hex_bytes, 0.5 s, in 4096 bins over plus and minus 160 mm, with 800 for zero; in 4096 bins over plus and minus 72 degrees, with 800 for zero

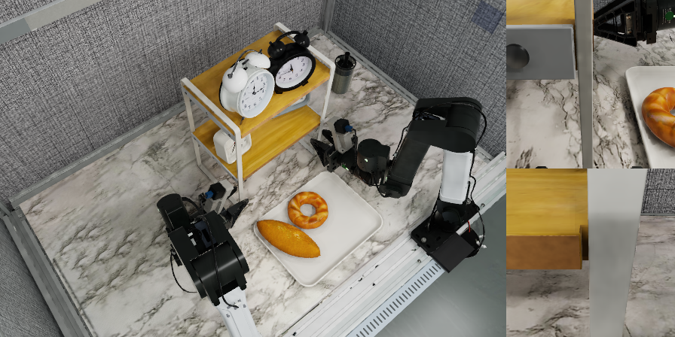R 177 969 710, -65 16 75, 75 0 66, 42. L -39 977 533, 75 10 65, 65 1 -76, 42. Camera 1062, 0 85 53, 100 0 0

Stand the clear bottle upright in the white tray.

768BB96E07D46EF6652EB96280864381C7FE82F8AA
